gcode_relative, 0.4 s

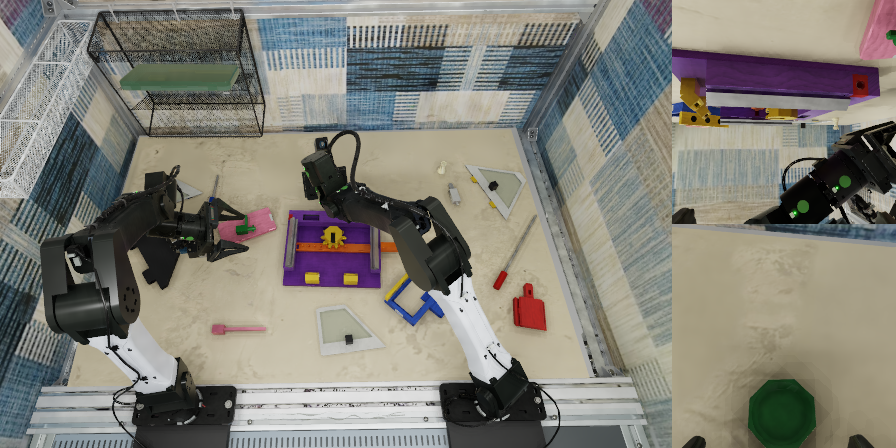R 546 33 54, 79 15 -59, 17 -99 -2, 63. L 343 214 114, 17 -81 -57, 98 20 1, 78. Camera -102 -11 898, 51 1 -86, -1 -100 -2

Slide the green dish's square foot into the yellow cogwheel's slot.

T1 G91 G1 X10.7 Y2.4 Z-8.2 A-0.1 B-0.2 C-0.3 S64.5
T2 G91 G1 X0.0 Y0.0 Z0.0 A0.0 B0.0 C0.0 S78.4
